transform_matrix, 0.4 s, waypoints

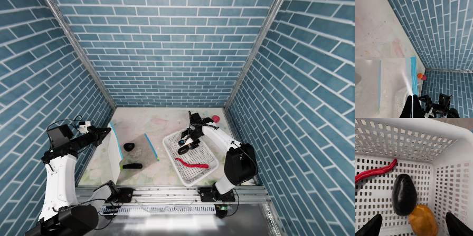R 280 -124 126, -4 46 -89, 82 53 23, 83. L 286 325 285, 80 -45 -40, 24 -37 90, 3. Camera -57 -61 801, 64 -1 -77, -1 -100 1
right matrix: -0.575 0.817 -0.042 0.280 0.715 0.527 0.459 -0.124 0.397 0.234 -0.887 0.126; gripper: 0.083
left matrix: 0.547 0.239 0.802 0.286 0.815 -0.369 -0.446 0.325 0.189 0.898 -0.397 0.285; gripper: 0.003

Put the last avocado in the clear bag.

right matrix: -0.599 0.798 -0.071 0.273 0.708 0.569 0.419 -0.142 0.375 0.201 -0.905 0.109
left matrix: 0.547 0.240 0.802 0.286 0.815 -0.370 -0.446 0.325 0.190 0.898 -0.398 0.285; gripper: 0.000
